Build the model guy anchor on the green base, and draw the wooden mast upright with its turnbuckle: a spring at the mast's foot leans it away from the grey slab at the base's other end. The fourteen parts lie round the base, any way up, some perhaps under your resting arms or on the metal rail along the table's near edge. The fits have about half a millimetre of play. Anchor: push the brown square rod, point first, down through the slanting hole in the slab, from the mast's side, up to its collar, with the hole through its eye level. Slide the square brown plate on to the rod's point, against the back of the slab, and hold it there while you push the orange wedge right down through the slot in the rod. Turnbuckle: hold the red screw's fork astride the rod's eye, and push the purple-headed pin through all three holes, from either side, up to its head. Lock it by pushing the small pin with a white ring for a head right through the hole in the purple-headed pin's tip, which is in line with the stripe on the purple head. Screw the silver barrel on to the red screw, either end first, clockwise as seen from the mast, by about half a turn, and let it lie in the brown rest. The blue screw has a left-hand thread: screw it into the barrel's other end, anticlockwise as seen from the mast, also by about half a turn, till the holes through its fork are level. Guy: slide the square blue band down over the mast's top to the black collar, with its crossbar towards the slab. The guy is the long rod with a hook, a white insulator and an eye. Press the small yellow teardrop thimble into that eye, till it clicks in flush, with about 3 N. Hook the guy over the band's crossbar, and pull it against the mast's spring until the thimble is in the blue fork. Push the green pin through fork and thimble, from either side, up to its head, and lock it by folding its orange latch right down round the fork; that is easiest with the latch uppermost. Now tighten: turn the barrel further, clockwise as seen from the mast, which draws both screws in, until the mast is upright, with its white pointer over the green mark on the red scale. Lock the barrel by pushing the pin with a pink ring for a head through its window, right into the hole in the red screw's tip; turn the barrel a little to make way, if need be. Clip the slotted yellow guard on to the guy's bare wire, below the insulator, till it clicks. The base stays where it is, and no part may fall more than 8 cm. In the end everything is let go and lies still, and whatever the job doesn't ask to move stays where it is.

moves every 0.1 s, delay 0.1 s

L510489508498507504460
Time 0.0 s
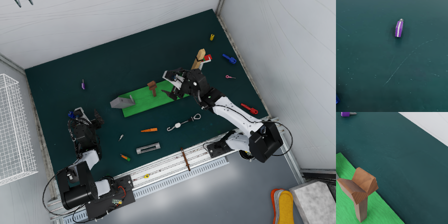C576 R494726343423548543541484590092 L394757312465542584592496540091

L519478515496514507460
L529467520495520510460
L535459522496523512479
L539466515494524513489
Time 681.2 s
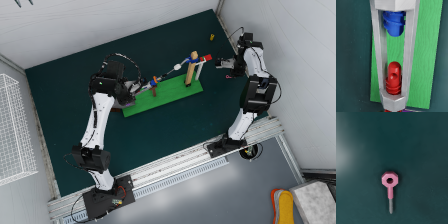C576 R583762368501600500521499598042 L454731331520595525540516410063

R486526502 L501504501
R491520503 L501504501
R496517503 L501504501
R498516502 L500504501
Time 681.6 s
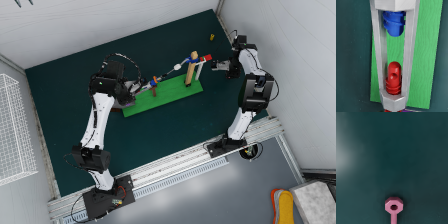C576 R579767369501600500519500598042 L454731331520595525540516410063

R498518500 L500504501
R498520499 L501504501
R498519500 L500504501
R498519500 L500504501
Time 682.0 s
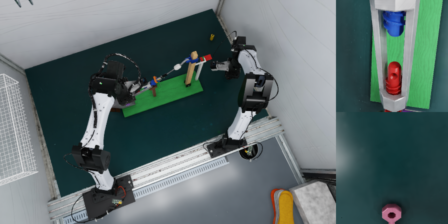C576 R579770369501600500519499598042 L454731331520595525540516410063

R498517500 L500504501
R498514499 L501504501
R498511499 L501504501
R498510499 L500503501
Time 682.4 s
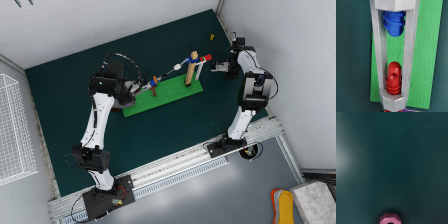C576 R579772369501600501519499598042 L454731331520595525540516410063

R498510498 L500503501
R498510498 L500503501
R498510497 L501503500
R498509497 L500503501
R498509497 L500503501
R498509498 L500503500
R498509498 L500503501
R498509498 L501503501
R498509498 L500503501
R498509498 L500503501
R498509497 L501503500
R498506498 L500503500
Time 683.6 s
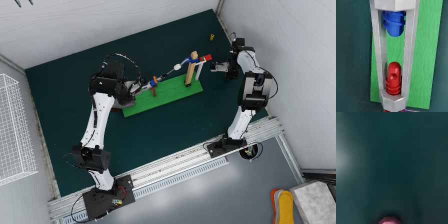C576 R579773369501600500520500598042 L454731331520595525540515410063

R499502500 L500503501
L501503501
L501503501
L501503500
L500503501
L500503501
L500503501
L501503500
L500503501
L501502500
L501502500
L500502501
L500502500
L500502500
R500500501500499500460
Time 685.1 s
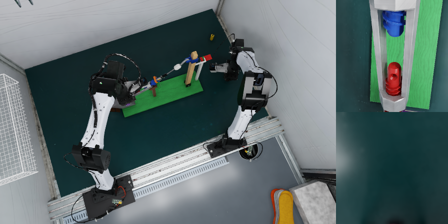C576 R578774368501600499520500598042 L454731331520595525540515410063

R500500501500499500460
R501500501500499500481 L500502500
R501500500500499500485
R501500500500499500485
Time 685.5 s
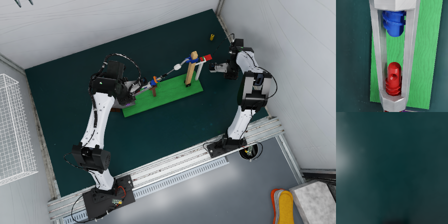C576 R578774369501600500519500598016 L454731331520595525540515410063

R501500500500499500485
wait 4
R501490500 L489494508503502497500
R501480500 L478488515507505494500
R501472500 L469482522510507492500
R502466508504502499490 L467477523514508491500
R502463514508505497490 L471474522516510492500
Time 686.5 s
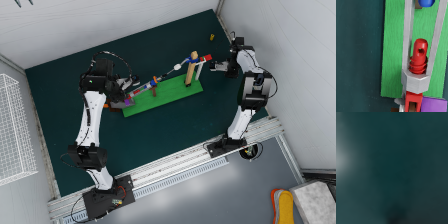C576 R578771370501600501519499598016 L445729335526592529540517410063

R503460520511507496490 L475475519516512492500
R502455524514508495490 L475471519518512493500
R501451527517509495490 L473471518518512494500
R501449527518509495490 L472473516518511495500
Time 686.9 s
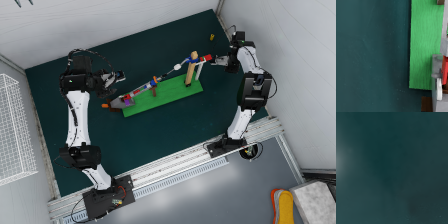C576 R578765377503600509522491597016 L433722340534585539536527411063

R499446528520510495490 L485486509512513493500
R497443530522510495490 L498500501507514491500
R496445528522510496490 L508508496502514490500
R494442528522509496490 L513513491499514487500
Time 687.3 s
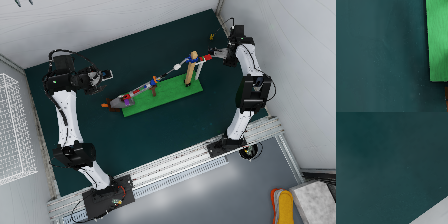C576 R576756384508597522527477593016 L425719342543578545530535411063

R493440528523510497490 L514517488497513485500
R492440527524509498490 L512519486496512484500
R489438524524509499490 L512517485496511483500
R487435523525509500490 L513514485496510482500
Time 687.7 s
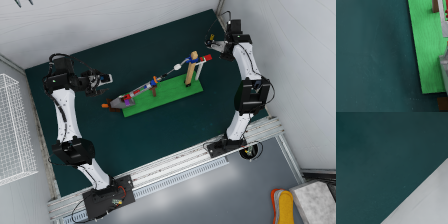C576 R571746392511593536531462587016 L427724340557573539523531408063

R485433523526509500490 L513511485497509482500
R483432521526509501490 L513509485497508481500
R482431519526509502490 L512508485498507480500
R481430518527509503490 L511507486498506479500
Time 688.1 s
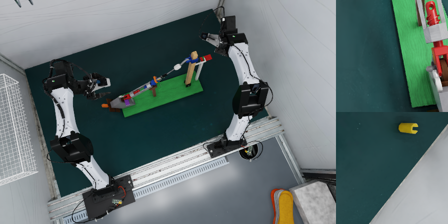C576 R564735397513586550534449579016 L428728338570564532520526406063

R490441513522508503490 L510503489498504484500
R488440511522507504490 L509501491498503485500
R486437510523507505490 L508499491499502486500
R479431510526507506490 L507499490498502485500
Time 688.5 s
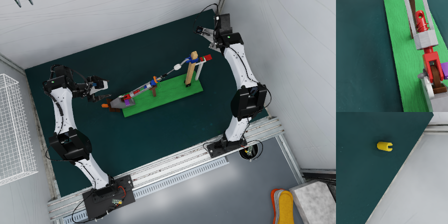C576 R557727400513579560537440571016 L428730336579554530520523405063

R484437508523506506490 L505501491498501487500
R484434506524506507490 L505500492497501489500
R484433505524507508490 L506500493497501490500
R479430503525507509490 L506499493497501491500
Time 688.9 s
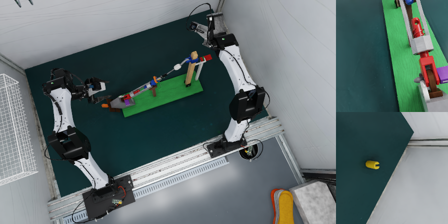C576 R549719402511571569540433562016 L428731335583546530521522405063

R483436502522506508490 L506499494497501492500
R483435500523506510490 L505499494497500493500
R483433499524506511490 L505498494497500495500
R479430497525506512490 L505499494496500495500
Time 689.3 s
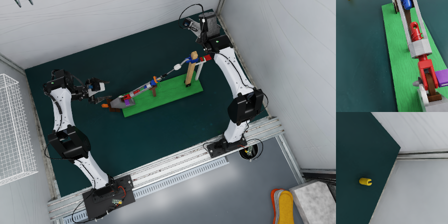C576 R540712402508563577543428554016 L429731335585543529521522405063

R484437496522505511490 L504498495497500496500
R483438494522505512490 L504498495497500496500
R483437493522506514490 L504498495497500496500
R478434490523506515490 L504499495496500496500
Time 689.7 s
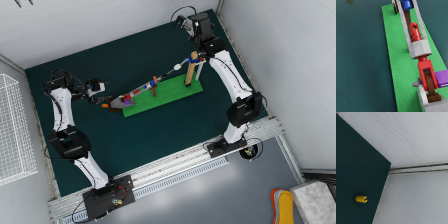C576 R531704402504554584548425546016 L429731334586543529521522405063

R484441490520505513490 L504499495496500496500
R485441488520505515490 L504499494496500496500
R485439487521505516490 L504498495497500496500
R480437484522505518490 L504498495497500496500
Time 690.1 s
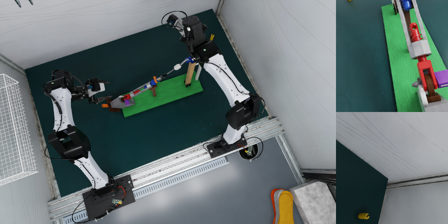C576 R521697399500546589553425539016 L429731334586543529521522405063

R486445485519504515490 L504499495496500496500
R486449483517504516490 L504499495496500496500
R486450482517505517490 L504499495496500496500
R481449478518504519490 L504499495496500496500
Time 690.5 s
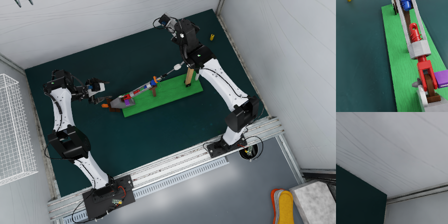C576 R511690395495536593559426532016 L429731334586543529521522405063

R487452481516504517490 L504499495496500496500
R488453479515503519490 L503499496497500497500
R489452478515504520490 L503499497498500497500
R484452473516503522490 L502499497498500497500
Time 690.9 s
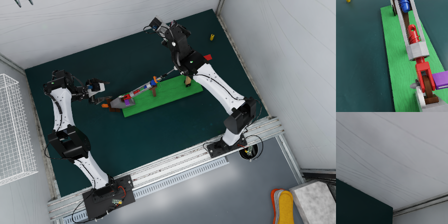C576 R501686390490529595565429528016 L429731334586542529521521405063

R490454477514503519490 L502499497498500497500
R490457476514503520490 L502499497497500498500
R491458476513503521490 L502499497498500498500
R486459471513503522490 L502499497498500498500
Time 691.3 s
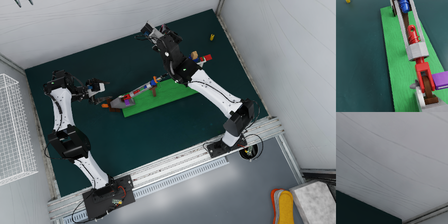C576 R492683384485522596570434526016 L429731334586542528521521405063

R492460476512503520490 L502499497
R492462475511503521490 L502499497498499498500
R492467475510503521490 L502499497498499498500
R488471471510502522490 L502499497
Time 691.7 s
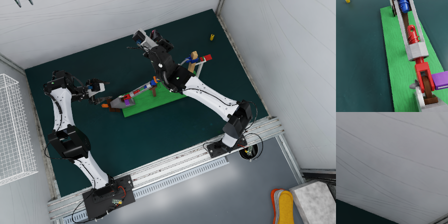C576 R482681376480515597576440525016 L429731334586542528521520404063

R493471476509502519490 L502497498
R493476477508502519490 L502497498
R493479477507503519490 L502496499
R489485473506502520490 L501496499
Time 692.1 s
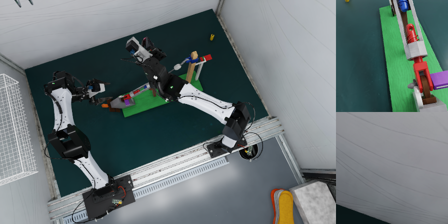C576 R475681368476509597580446525016 L429732333587541528522519404063

R493485478505502517490 L501495499
R492492479504502516490 L501495499
R492498481504502515490 L502495499
R487506477503502515490 L501495499
